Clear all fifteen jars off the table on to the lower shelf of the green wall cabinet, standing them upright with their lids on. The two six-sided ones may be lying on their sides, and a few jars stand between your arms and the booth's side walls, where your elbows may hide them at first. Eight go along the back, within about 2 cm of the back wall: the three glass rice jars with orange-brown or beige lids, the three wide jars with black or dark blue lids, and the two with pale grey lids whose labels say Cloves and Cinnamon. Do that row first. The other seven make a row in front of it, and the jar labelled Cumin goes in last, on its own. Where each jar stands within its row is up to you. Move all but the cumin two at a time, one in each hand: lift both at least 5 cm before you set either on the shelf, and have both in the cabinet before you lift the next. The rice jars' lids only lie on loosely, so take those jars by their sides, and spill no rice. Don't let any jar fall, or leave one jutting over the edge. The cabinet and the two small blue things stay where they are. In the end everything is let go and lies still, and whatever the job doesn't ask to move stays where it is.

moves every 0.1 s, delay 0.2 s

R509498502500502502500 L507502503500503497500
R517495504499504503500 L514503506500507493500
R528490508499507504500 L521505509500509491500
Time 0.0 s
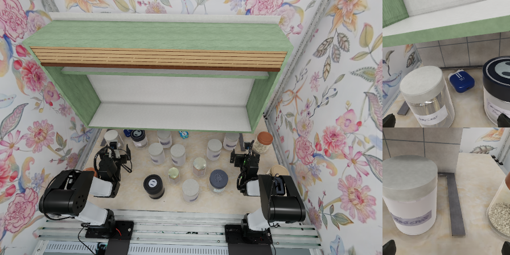C550 R571699373514530594599492488095 L402689374480511597596520517095

R533483511501508505500 L525505512499511489500
R535479513502508506500 L528504514500512488500
R535480512501508506500 L528502515500512488500
R532483510500507505500 L527503514499512489500
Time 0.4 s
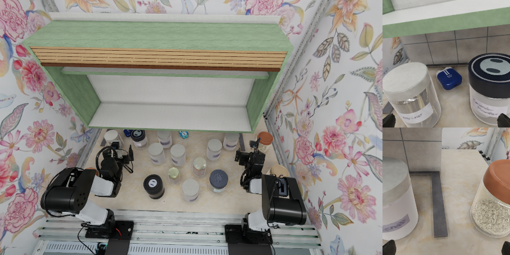C550 R580698375521533592598494480095 L407691376488514598599514510095

R528484509501506504500 L524501513499511491500
R523486507501505504500 L521500511500509492500
R514488505501503503500 L515500508500507494500
R512489504501502502500 L513501507500505496500
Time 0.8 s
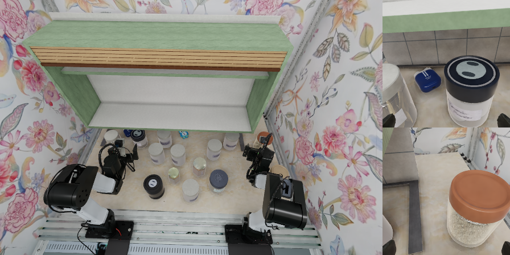C550 R590694377528534590596498471095 L414693379500516599600505499095

R511489503502502501500 L510498507500504497500
R513487503502503501500 L510497508501504498500
R512485504503502501500 L509498508501504498500
R511485504503502501500 L509499507500504498500
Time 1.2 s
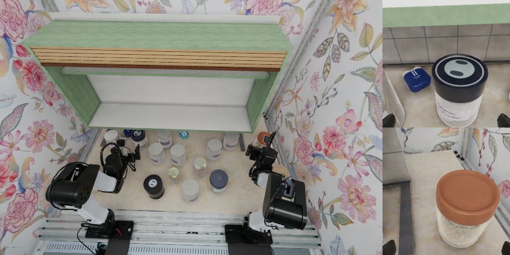C550 R594694377530536588595499468095 L417694380505517598600502495095

R511485503504502500500 L509498507501503498500
R511484503504502500500 L509496507501503498500
R510484504504502500500 L508496507501503498500
R508484505504501500500 L506496506501502498500
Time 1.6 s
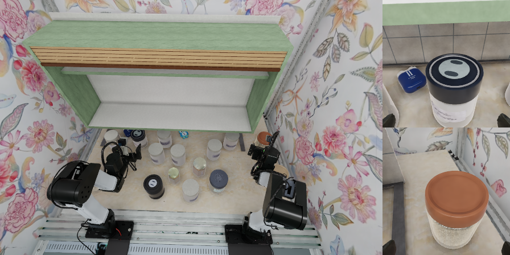C550 R597694376532537587594499466095 L418695381507518598600501492095

R505485505504501500500 L505497505
R503486504504500500500 L504497504
R503487504504500500500 L503498504
R503486504504500500500 L503497504
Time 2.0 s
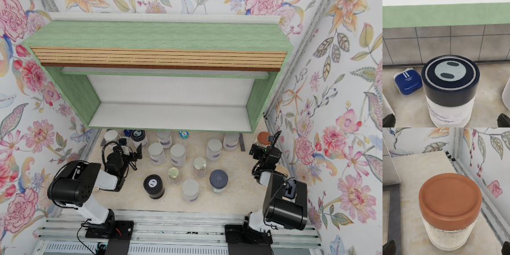C550 R599693377533537587594499465095 L419694381509518598600501491095

R503487504504500500500 L503497503
R502487504503500500500 L502498502
R501491503
R500495501
hold
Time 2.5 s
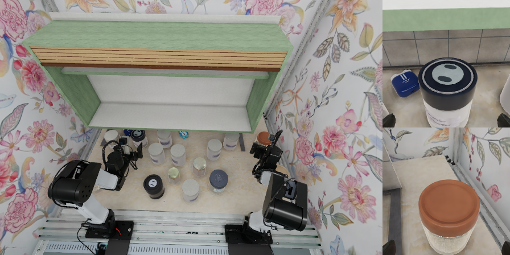C550 R599690377533535588594500465095 L420694382510517598600500490095

hold
hold
hold
hold
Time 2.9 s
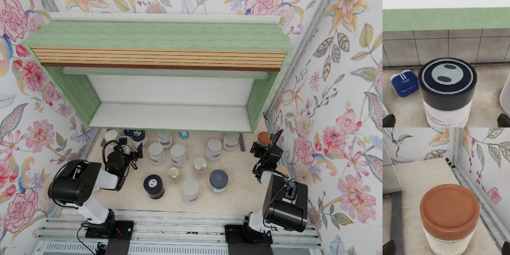C550 R599690378533534588594500465095 L420694382510518598599500490095

hold
R502506505 L501508506
R505513511501501499500 L501516513501500500500
R507519518 L502523519
R508523523 L503520521503500500500
R509517526503500499500 L503513524506500500500
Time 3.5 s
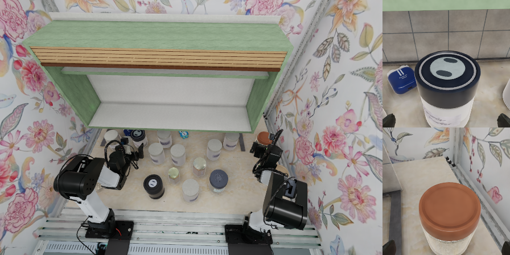C550 R600692379533535588594500465095 L420700384510521597600500490095

R509509526505500498500 L503507524507500500500
R507503521505500498500 L502502518506500500500
R506502517504500498500 L501499515505500500500
R506504515503500499500 L501498514504500500500
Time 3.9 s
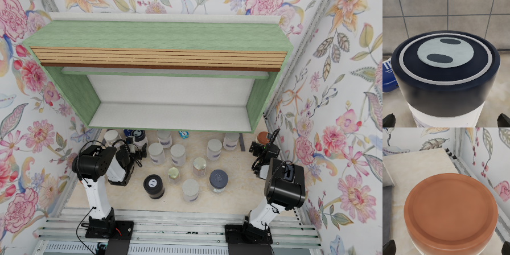C550 R602700385532537587594500465095 L421709392510521597599500490095

R506506514 L501502514503500500500
R505508512 L501505511
R503507509 L501504506
R502506509 L501501506
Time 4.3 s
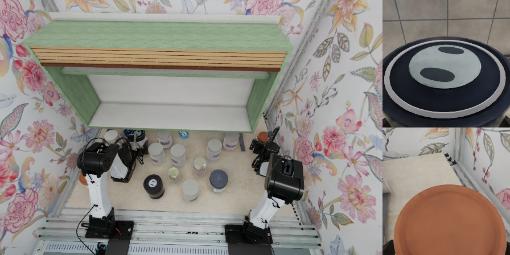C550 R604700389533535588594500465095 L422709397510518598599500490095

R502506508 L501500506
R502506509 L501501508
R502507509 L501503507
R502507508 L501504506
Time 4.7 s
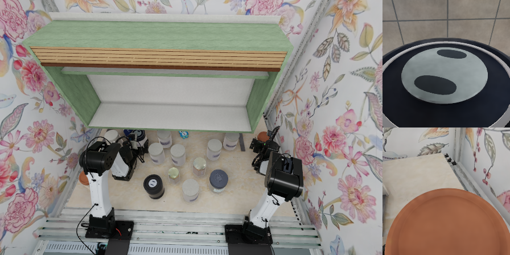C550 R605701391533535588594500465095 L422710400510517598599500490095

R501506506 L500505502
R501506504 L500506500
R500505503 L500507498
R500505503 L500506498
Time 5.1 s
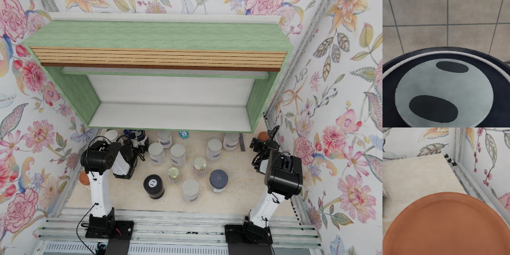C550 R606702393533535588594500465095 L423709402510516598599500490095

R500506503 L500506498
R500506503 L500506498
R500505502 L500506498
L500504498
R500498501 L500503498
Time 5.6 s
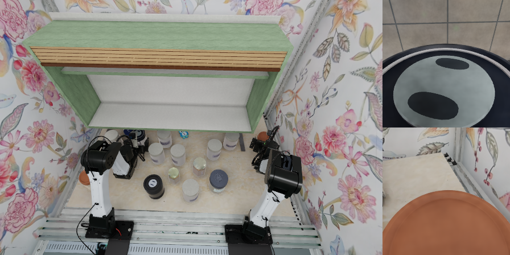C550 R606703393533534588594500465095 L423710402510516598599500490095

hold
hold
hold
hold
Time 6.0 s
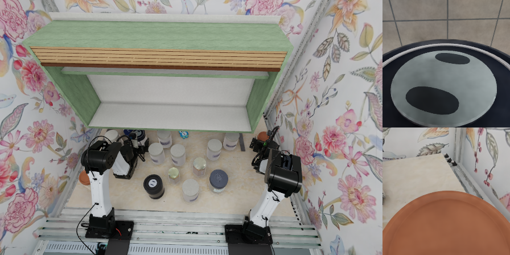C550 R606703394533534588594500465095 L423711402510517598599500490095

L499501496
L498501493
L498499492
L498496494
L498492498504500500500
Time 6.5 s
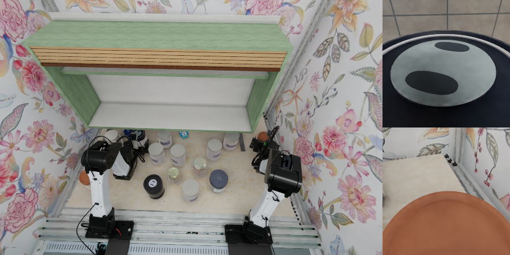C550 R606703394533534588594500465095 L422713400510520598599500490095

L498489501505500500500
L499489502505500500500
L498491502504500500500
L498492501503500500500
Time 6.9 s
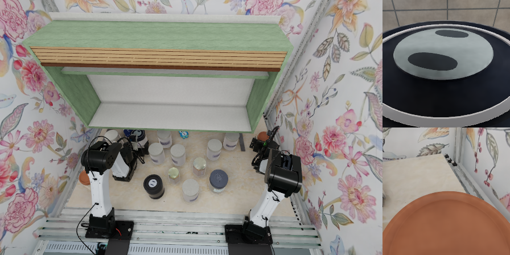C550 R606703394533534588594500465095 L422713399510520597599500490095

L499494501
L500495501
L500496501
L499498500
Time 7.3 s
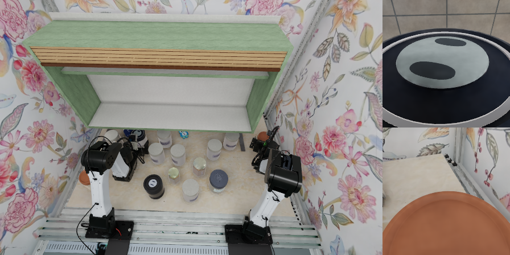C550 R606703394533534588594500465095 L422712399511518598599499489095

hold
hold
hold
hold
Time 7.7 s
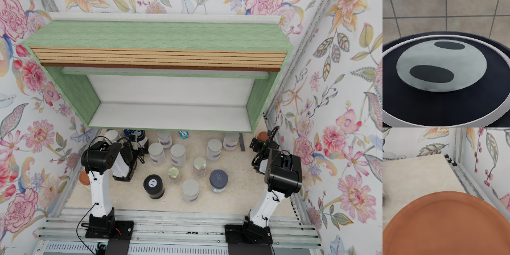C550 R606703394533534588594500465095 L423711399511517598599499489095

R500501500500501500460 L499499500500500500460
R500501500500501500460 L499499500500500500460
R500501500500501500460 L500499500500500500460
R500501500500500500460 L499499500500499500460
R499501500500500500460 L499499500500499500460
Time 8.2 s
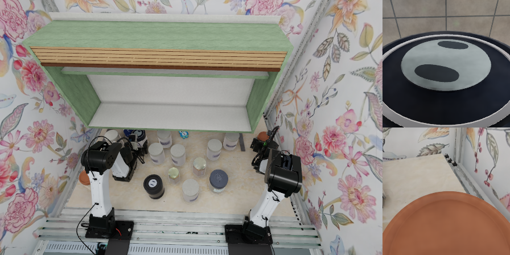C550 R606703394533534588594500465086 L423711399511517598599499489081

R498493499499499500490 L499495497
R496486498499498500490 L499491493
R496473490499497500490 L499487485
R495461482499497500490 L500483481
R496461484501497499490 L500482486
